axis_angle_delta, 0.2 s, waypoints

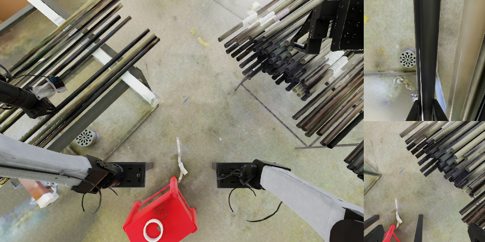R 276 -271 302, 46 1 -89, 0 -100 -1, 95. L 236 490 6, 0 0 -100, -67 -74 0, 16. Camera 65 -10 539, 23 1 -97, 0 -100 -1

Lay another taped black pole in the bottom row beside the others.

right position: 0.0 0.0 0.0
left position: -0.2 -0.3 -0.5; rotation: -0.65 0.64 -0.41 0.4; gripper: 0.0
